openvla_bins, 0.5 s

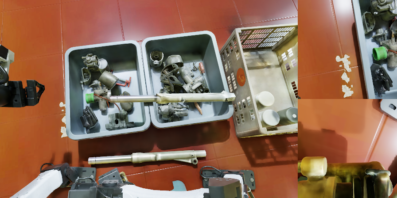R -113 310 630, -11 37 92, -45 -85 29, 74. L -353 -31 521, 3 -22 97, 100 2 -3, 91. Camera 784, -1 -27 -96

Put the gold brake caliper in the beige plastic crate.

153 84 124 136 130 148 93 128 128 128 128 128 128 254
